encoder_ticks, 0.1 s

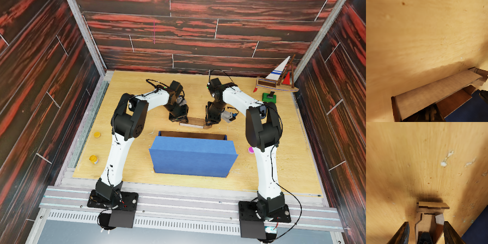R joints 24 131 106 -58 -13 116, 413 -79 40, 1 24 -97, -100 1 -1, 44. L joints -24 134 101 -43 30 -28, 417 29 15, -2 -54 -84, 2 -84 54, 0. Camera -159 16 883, 55 3 -84, 7 -100 1
2318,3538,3250,1393,1902,3363,44,1775,3578,3195,1564,2386,1728,0

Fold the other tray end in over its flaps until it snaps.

2326,3536,3242,1395,1917,3363,44,1773,3604,3185,1557,2361,1731,0
